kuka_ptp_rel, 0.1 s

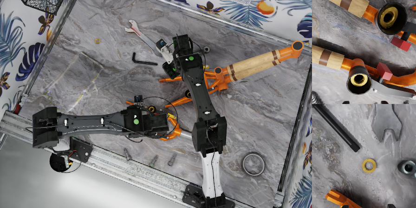R joints 33 137 127 -58 -10 -26, 449 23 86, 20 34 -92, 87 -48 1, 40. L joints -62 96 75 -63 -6 -89, 169 27 111, 15 -4 -99, 45 -89 11, 32. Camera 15 -73 1181, 23 8 -97, 35 -94 0

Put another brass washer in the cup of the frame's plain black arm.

R: PTP_REL {A1 0.04, A2 0.31, A3 -0.09, A4 0.38, A5 0.02, A6 0.04}
R: GRIP(40.2)
L: GRIP(31.2)
